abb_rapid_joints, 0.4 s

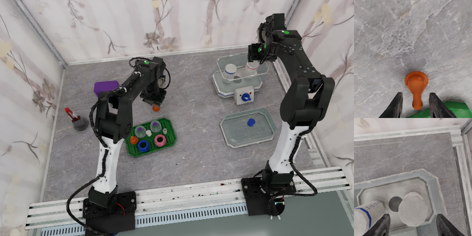R joints -4 117 108 -49 -1 0, 516 -361 176, 52 -5 -85, -10 -99 0, 62. L joints -28 137 116 -70 1 0, 414 105 38, 0 1 -100, -43 -90 0, 34. Camera -108 42 872, 46 -3 -89, -11 -99 -2
T_ROB_R: MoveAbsJ [-4.4,117.3,107.9,-49.2,-0.8,-0.3], vmax, fine, tool0;
T_ROB_R: g_MoveTo 61.6;
T_ROB_L: MoveAbsJ [-27.7,136.9,116.1,-70.1,0.7,-0.1], vmax, fine, tool0;
T_ROB_L: g_MoveTo 34.2;

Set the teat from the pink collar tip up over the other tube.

T_ROB_R: g_MoveTo 62.2;
T_ROB_L: MoveAbsJ [-27.7,137.1,116.7,-70.5,0.6,-0.1], vmax, fine, tool0;
T_ROB_L: g_MoveTo 2.2;
